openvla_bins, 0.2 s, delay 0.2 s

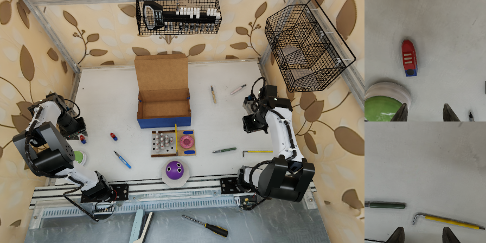R 299 27 841, -3 32 95, 97 -20 10, 40. L -472 68 891, 4 51 86, 89 -40 20, 39. Camera 889, -1 -48 -88

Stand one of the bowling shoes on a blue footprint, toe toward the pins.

128 128 128 128 128 128 110 128 131 134 129 127 127 106
